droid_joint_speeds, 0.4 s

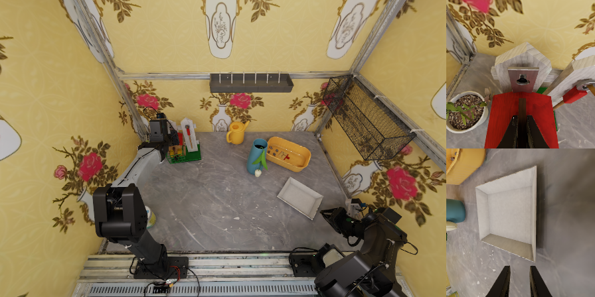R joints -56 53 30 -58 -41 -6, 168 -364 88, 60 26 -75, -52 -59 -62, 20. L joints 0 99 80 -15 -6 -9, 514 317 222, 82 9 -56, 16 -99 7, 8. Camera -59 61 802, 64 0 -77, -1 -100 -1

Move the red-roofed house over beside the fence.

[0.00, 0.00, 0.00, 0.00, 0.00, 0.00, 0.77, 0.00, 0.05, 0.06, 0.01, 0.00, 0.00, 1.00]
